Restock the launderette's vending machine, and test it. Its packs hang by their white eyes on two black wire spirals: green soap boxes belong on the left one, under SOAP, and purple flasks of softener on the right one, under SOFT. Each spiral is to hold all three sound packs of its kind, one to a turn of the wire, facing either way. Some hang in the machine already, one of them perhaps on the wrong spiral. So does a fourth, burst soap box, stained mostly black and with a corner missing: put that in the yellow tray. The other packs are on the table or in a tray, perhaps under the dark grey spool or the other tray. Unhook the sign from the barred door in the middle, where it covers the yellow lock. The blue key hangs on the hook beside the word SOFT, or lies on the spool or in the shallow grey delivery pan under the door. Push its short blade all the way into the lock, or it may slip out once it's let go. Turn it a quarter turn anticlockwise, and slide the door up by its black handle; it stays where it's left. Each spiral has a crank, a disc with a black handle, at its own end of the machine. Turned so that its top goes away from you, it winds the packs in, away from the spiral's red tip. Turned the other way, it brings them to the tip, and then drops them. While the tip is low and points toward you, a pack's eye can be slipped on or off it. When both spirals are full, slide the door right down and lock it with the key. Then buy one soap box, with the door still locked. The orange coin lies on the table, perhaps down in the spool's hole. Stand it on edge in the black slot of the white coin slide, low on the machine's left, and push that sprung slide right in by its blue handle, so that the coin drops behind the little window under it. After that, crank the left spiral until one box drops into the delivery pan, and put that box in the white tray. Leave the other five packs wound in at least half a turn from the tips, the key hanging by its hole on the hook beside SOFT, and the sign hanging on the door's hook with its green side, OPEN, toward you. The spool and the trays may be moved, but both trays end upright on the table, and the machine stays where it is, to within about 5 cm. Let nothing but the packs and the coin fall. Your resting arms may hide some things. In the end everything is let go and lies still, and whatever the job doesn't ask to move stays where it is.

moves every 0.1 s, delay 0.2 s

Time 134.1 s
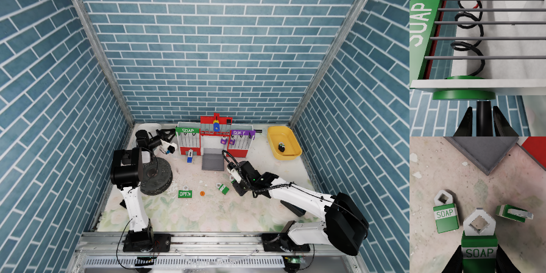C550 R538705346475583550579488560036 L459683413581502559500600497025

R468470544529514519490
R468468543530514519490
R469465544530514520490
R468461544531514521490
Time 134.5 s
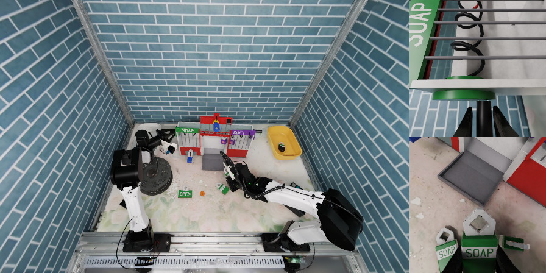C550 R530703355473567569586485549036 L459683413581502559500600497025

R469458543531514522490
R470457541532514523490
R471455540532514523490
R471452540533514524490
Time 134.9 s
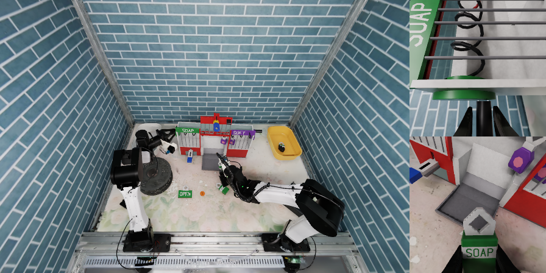C550 R521701366474545586592485536036 L459683413581502559500600497025

R471447540533514524490
R471444543531511524490
R474445542527508522490
R479451537523506520490
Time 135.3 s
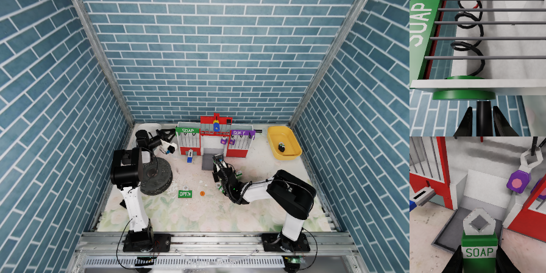C550 R515700374479526594596488525035 L459683413581502559500600497025

R486458528518505516490
R493466525513504512490
R497471523510504510490
R497475522508503509490
